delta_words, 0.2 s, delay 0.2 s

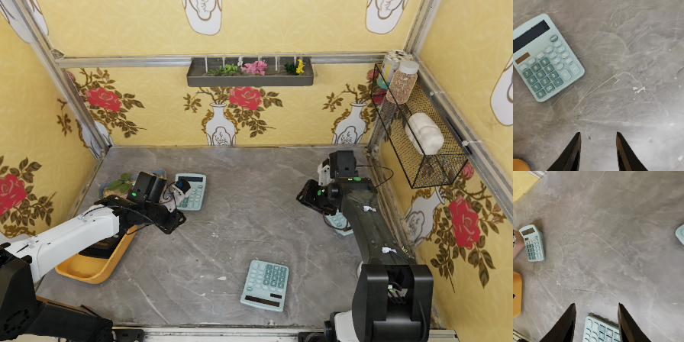R 125 677 486, -40 79 47, 85 52 -14, 40. L -258 735 473, 28 84 46, 78 8 -62, 35. Camera 859, -2 75 67, 100 3 0

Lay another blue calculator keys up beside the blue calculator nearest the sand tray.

R right 0 tipaway 0 open 1 L right 49 down 14 near 31 tipaway 3 cw 23 open 5
